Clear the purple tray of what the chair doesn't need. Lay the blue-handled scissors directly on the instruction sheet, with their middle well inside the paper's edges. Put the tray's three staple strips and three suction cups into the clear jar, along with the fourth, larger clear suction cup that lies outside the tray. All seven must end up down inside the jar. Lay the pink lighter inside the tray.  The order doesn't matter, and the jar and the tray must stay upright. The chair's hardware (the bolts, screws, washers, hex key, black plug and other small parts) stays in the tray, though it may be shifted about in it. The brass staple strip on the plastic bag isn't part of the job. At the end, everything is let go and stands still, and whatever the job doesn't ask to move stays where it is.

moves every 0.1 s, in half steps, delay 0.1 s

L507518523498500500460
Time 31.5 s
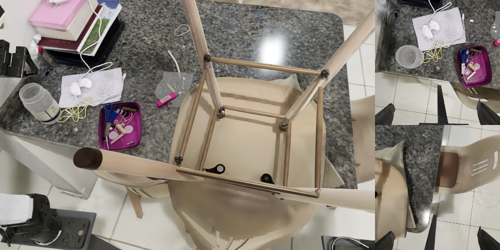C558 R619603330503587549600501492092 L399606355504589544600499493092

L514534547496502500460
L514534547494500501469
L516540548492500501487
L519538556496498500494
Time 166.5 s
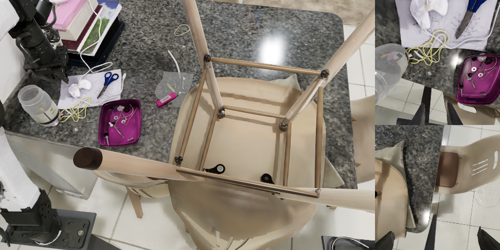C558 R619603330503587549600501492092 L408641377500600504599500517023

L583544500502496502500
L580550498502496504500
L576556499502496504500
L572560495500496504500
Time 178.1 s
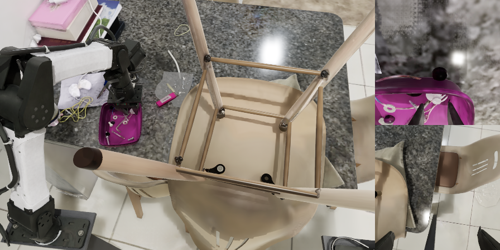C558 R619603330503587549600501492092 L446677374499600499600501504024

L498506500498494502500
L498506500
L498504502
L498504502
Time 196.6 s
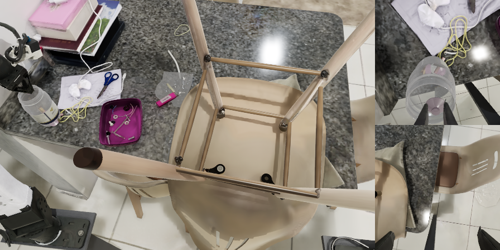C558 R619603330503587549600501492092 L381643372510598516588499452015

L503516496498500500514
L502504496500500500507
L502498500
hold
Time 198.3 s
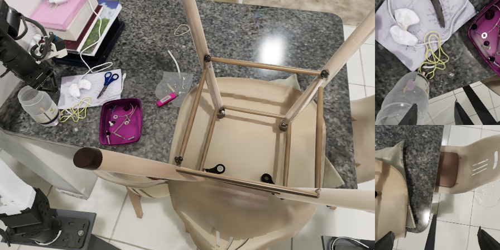C558 R619603330503587549600501492092 L398642373513598512581497441040

L573486518508508501500
L587488520508510501500
L566490514506506501500
L564498512504504502500
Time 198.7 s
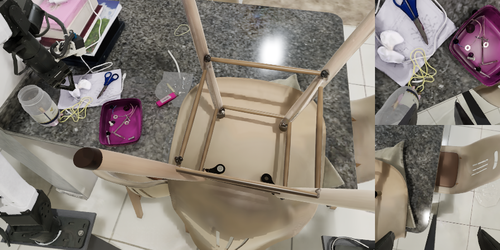C558 R619603330503587549600501492092 L412642375515598513575497434040

L568504516504504502500
L583512516502506502500
L562514513
L560518515498500502500
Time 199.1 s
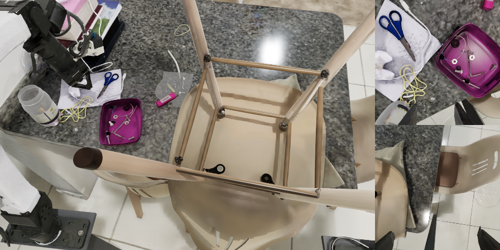C558 R619603330503587549600501492092 L422643376517598514572498431040

L565518518500500504500
L579522521502504504500
L563512521
L561508523506502503500
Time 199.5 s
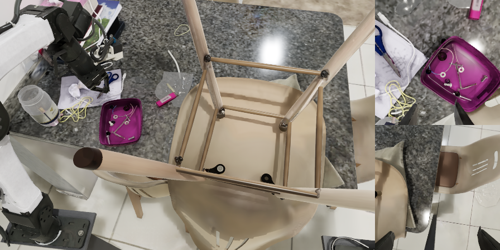C558 R619603330503587549600501492092 L435649376517598510568496427040

L568508526506502503500
L582514526506504503500
L565510522506502503500
L565510522506502501500
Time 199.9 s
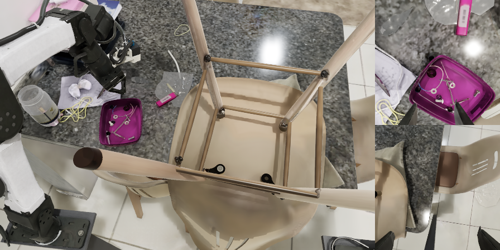C558 R619603330503587549600501492092 L444652378517598510566496425040

L570510526506502501500
L584514528506504501500
L567512520506502503500
L565516522506502503500
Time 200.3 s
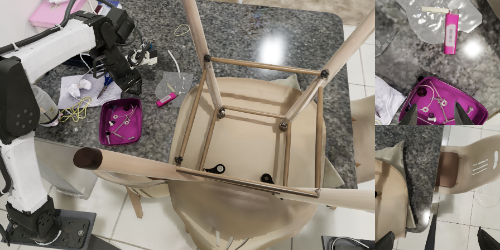C558 R619603330503587549600501492092 L457657380518598509562496422040

L567516524508502501500
L572520526508504501500
L565522518504504503500
L547522519506502503500
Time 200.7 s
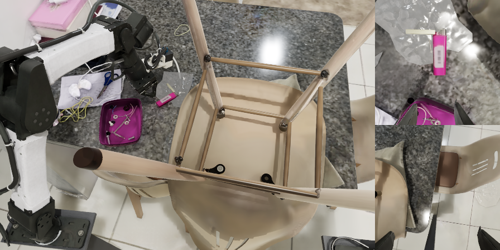C558 R619603330503587549600501492092 L465661381519598510559496420040

L530522519506498501500
L520522516506496501500
L515524510504496503500
L512526503
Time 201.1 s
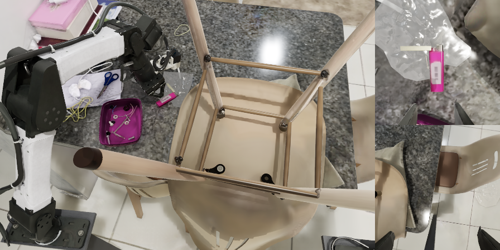C558 R619603330503587549600501492092 L470664384521597513559498419040

L510530499499498506500
L508532497499498506500
L508534497499498506500
L507534495499498506500
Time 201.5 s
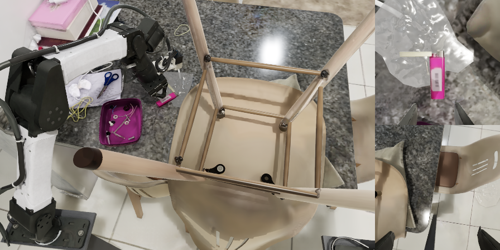C558 R619603330503587549600501492092 L471666385521597513559498419040

L507528495499498506500
L505522493499498506500
L503518496499498506500
L503516496499498506500
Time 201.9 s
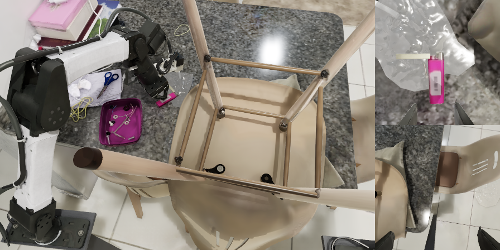C558 R619603330503587549600501492092 L472668384521597513559498419040

L503516496499498506500
L503516496499498506500
L502512498
L500504500
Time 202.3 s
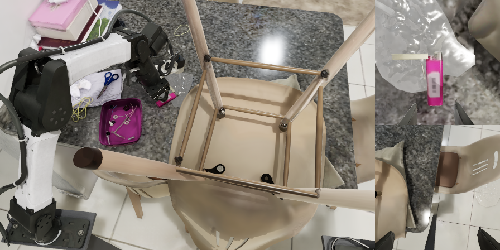C558 R619603330503587549600501492092 L472670384519597512559498419040

hold
hold
hold
hold
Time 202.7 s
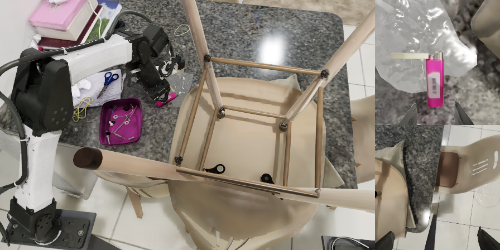C558 R619603330503587549600501492092 L472670384518598512560499420040

L502496502
L502496500
L502496502
L502496502
L502496502
L502496502
L502496502
L502496502
L502496502
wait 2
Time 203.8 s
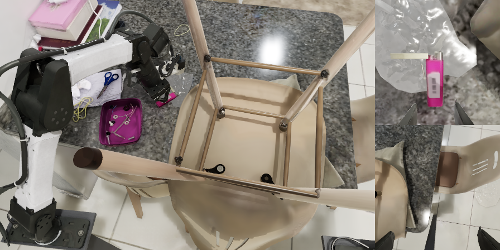C558 R619603330503587549600501492092 L472670384518598512560499420040

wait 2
L502512498
L502522496500496500500
L499530492
L494538485496494502500
L490540485495496505500
L493536491497496504500
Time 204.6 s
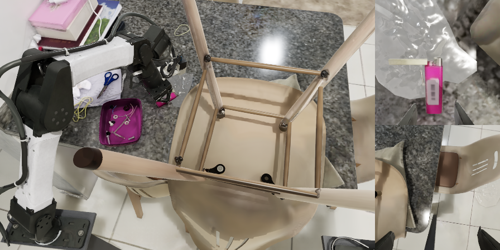C558 R619603330503587549600501492092 L473671384519597514561500420040

L493538493
L493542493495498505500
L491542491495498505500
L491534491495498505500
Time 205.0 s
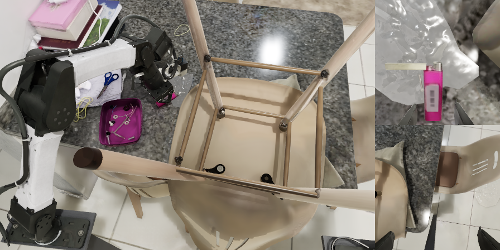C558 R619603330503587549600501492092 L474674385519597514561500421040

L491526489497498504500
L489522489
L489522489497498504500
L489522489497498504500
L489522489497498504500
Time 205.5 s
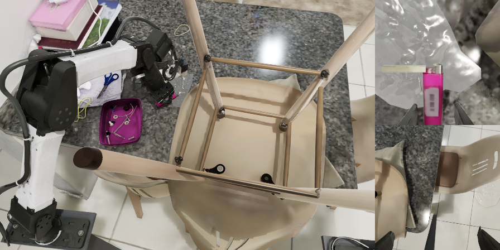C558 R619603330503587549600501492092 L474675385519597514561500421040

L491518491
L495510495
L498506498
hold
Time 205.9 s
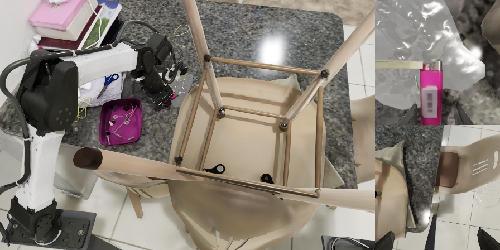C558 R619603330503587549600501492092 L473677384518598513562499421040

hold
hold
L500502498498500500478
L500502498498500500478
L500500500500500500488
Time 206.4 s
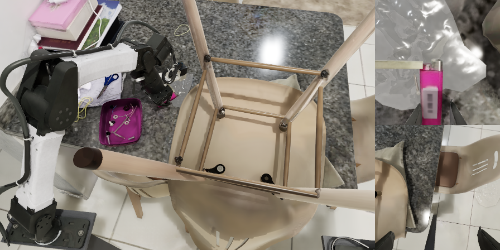C558 R619603330503587549600501492092 L473677384518598513562499421026

L500500500500500500494
L500500500500500500495
L500500500500500500495
L498480496503500496505
L495460493509500493500
L495434493507500495500
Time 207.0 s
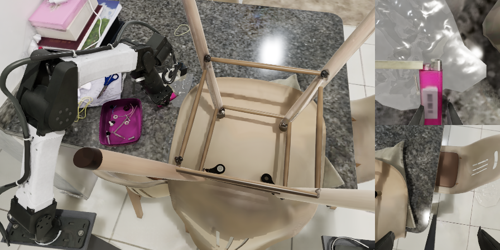C558 R619603330503587549600501492092 L473677384518597514562500421023

L496410497505500495500
L503394508506500497500
L513382523507500495500
L517396528511500493500
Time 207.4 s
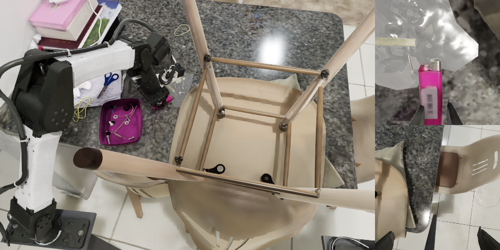C558 R619603330503587549600501492092 L470673380514599508562497421023

L515430526513500492500
L508458515509500493500
L505464511507500495500
L505466511507500495500
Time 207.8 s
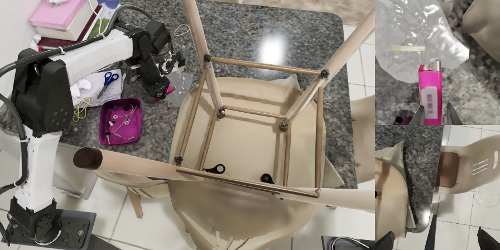C558 R619603330503587549600501492092 L472666382515598510562498421023

L505466511507500495500
L507466511507500495500
L505472509507502495500
L503478506505500495500
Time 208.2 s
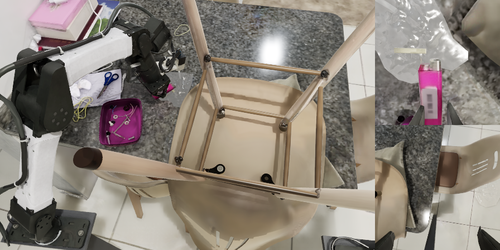C558 R619603330503587549600501492092 L472664383516598511562499421023

L500482504
L500484504
L500488502
L500494502
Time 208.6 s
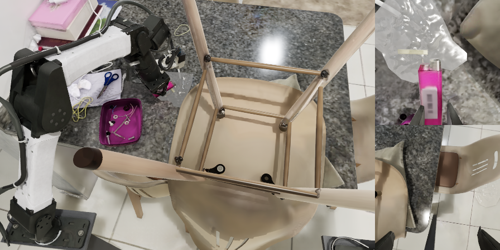C558 R619603330503587549600501492092 L472662383517598512562499421023

hold
hold
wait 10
L491504489498490500500
L480504480498478500500
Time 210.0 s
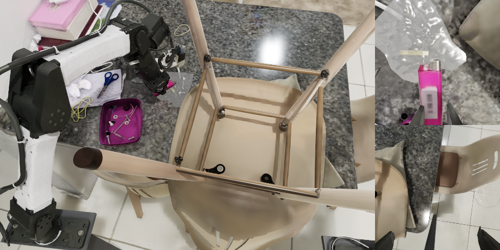C558 R619603330503587549600501492092 L473662383518597514562500421023

L463504464498464502500
L455502459498452502500
L447502458498446504500
L447504460499442506500
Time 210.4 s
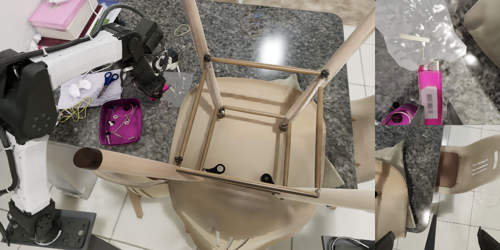C558 R619603330503587549600501492092 L469661378518597516573498431023

L449510462497442506500
L451512464497442506500
L451512462499442506500
L451512460499442506500
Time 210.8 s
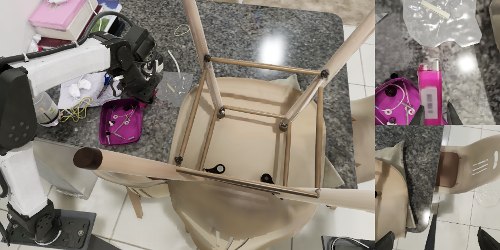C558 R619603330503587549600501492092 L462661373513597519588497453023

L451510460501442506500
L451512460501440506500
L451514462499440508500
L454518465499442508500
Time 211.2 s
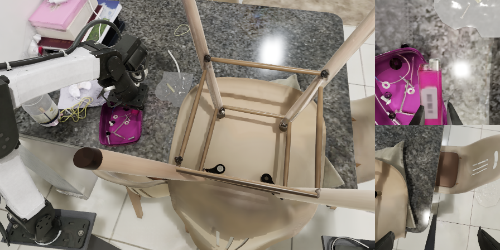C558 R619603330503587549600501492092 L454661366506598521598497482023

L460524471499450508500
L465530474499460508500
L472538481501472508500
L476546485501484508500
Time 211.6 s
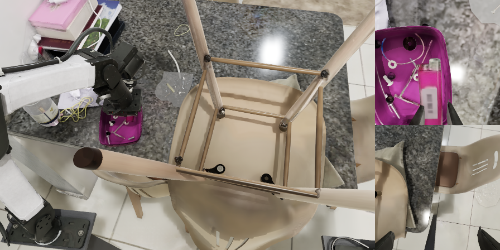C558 R619603330503587549600501492092 L450663363502598521600498501023

L480548486501490508500
L482544488499494510500
L485540490499496510500
L485532492497496510500
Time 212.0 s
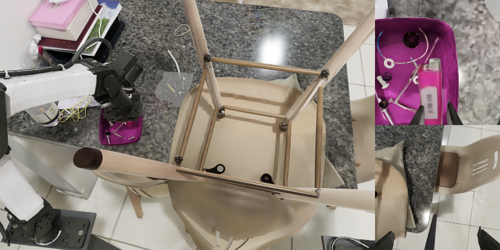C558 R619603330503587549600501492092 L449668363502597523600497505023

L485536490495496511500
L485538490495498511500
L485544490495498513500
L482548486493498513500
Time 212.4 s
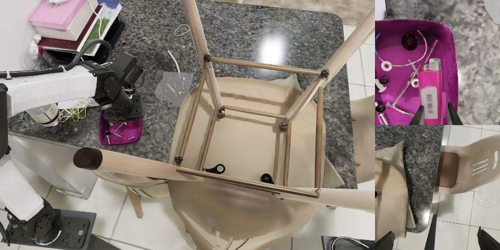C558 R619603330503587549600501492092 L450669363503597524600496505023

L482550486493498513500
L482548486493498513500
L482542486493498513500
L482538486493498513500
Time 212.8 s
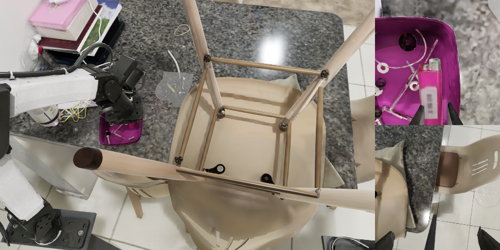C558 R619603330503587549600501492092 L450671363503597525600495505023

L482536486493498513500
L482534486493498513500
L482534488493498513500
L487528490493498511500
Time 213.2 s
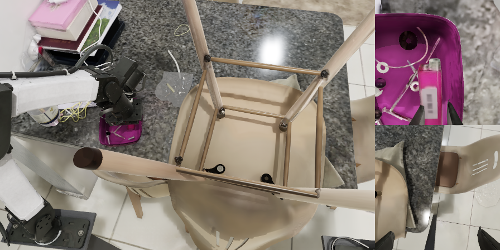C558 R619603330503587549600501492092 L449673363502597524600497505023

L491516493497498508500
L496506497
L496502498
hold
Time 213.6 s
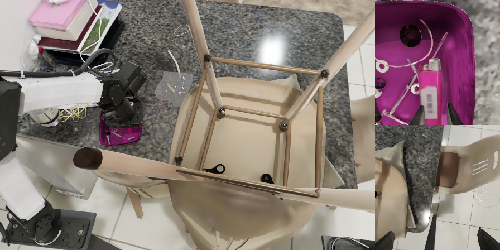C558 R619603330503587549600501492092 L448676362498597523600501506023

hold
hold
hold
hold
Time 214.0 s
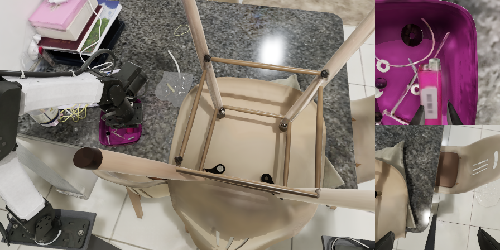C558 R619603330503587549600501492092 L447676362497597522600502506023

hold
hold
L502498500500500498514
L502498500500500498508
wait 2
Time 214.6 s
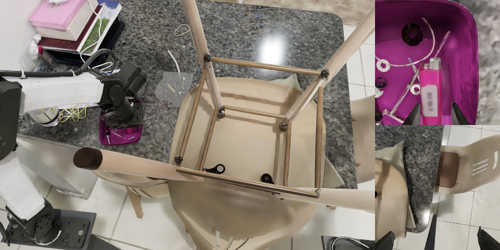C558 R619603330503587549600501492092 L447676362497597522600502506032

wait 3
L500506500
L502512500
L502516500
L502518500
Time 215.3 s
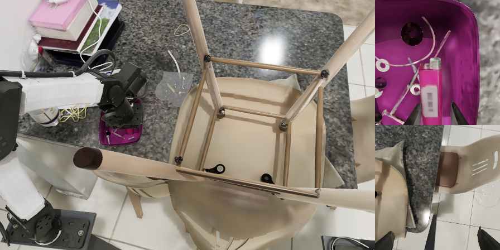C558 R619603330503587549600501492092 L447676362497597522600501506031

L501516494
L501510490
L500508486
L500508480
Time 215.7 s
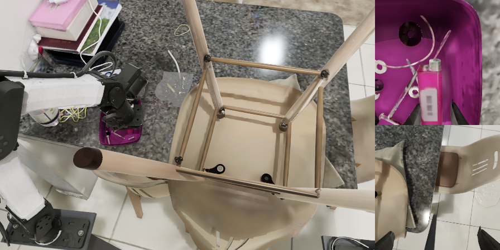C558 R619603330503587549600501492092 L447677362497597523600501506031

L500508480
L499508474
L499508472
L499508474
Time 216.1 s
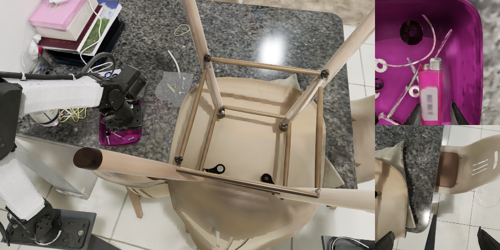C558 R619603330503587549600501492092 L447677360498597523600500507031

L500508480
L500508482
L500508484
L500508486
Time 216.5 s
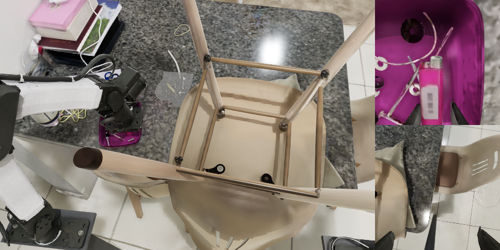C558 R619603330503587549600501492092 L447677359498597524600501507031

L501508488
L501508488
L499508488
L499506490
L498508484
L497506478
L498502480
L498498484
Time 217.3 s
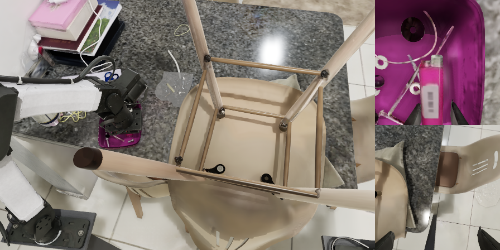C558 R619603330503587549600501492092 L447677358498597524600501507031

L499466490
L499432494
L509396525
L527362571515500490500
